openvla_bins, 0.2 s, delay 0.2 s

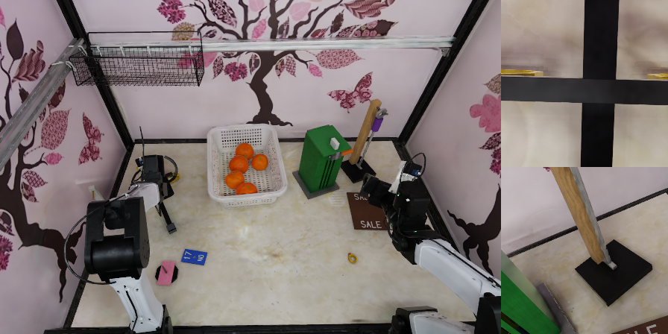R 384 45 849, 9 -51 85, 94 33 10, 94. L -325 86 980, -33 11 94, 85 -39 35, 47. Camera 873, -1 -65 -76

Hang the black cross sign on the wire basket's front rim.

128 128 128 128 128 128 255 126 129 132 127 128 127 126
